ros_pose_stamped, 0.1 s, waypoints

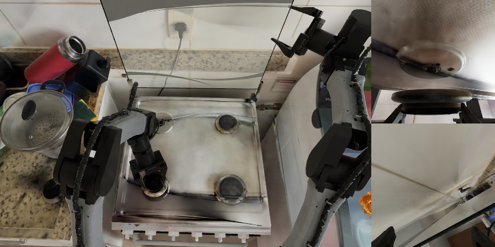R 628 -258 288, 67 74 -6, -45 34 -83, 89. L 259 115 -28, -48 -20 -85, 42 -91 -2, 64. Camera 35 -4 779, 48 2 -88, 3 -100 -1
right_pose: {position: {x: 0.6280, y: -0.2580, z: 0.2876}, orientation: {x: -0.574, y: 0.448, z: -0.046, w: 0.684}}
right_gripper: {position: 0.0891}
left_pose: {position: {x: 0.2594, y: 0.1150, z: -0.0276}, orientation: {x: 0.939, y: 0.208, z: -0.268, w: 0.048}}
left_gripper: {position: 0.0639}

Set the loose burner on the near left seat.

right_pose: {position: {x: 0.6276, y: -0.2579, z: 0.2884}, orientation: {x: -0.574, y: 0.448, z: -0.046, w: 0.684}}
right_gripper: {position: 0.0885}
left_pose: {position: {x: 0.2635, y: 0.1151, z: -0.0464}, orientation: {x: 0.937, y: 0.216, z: -0.269, w: 0.050}}
left_gripper: {position: 0.0575}
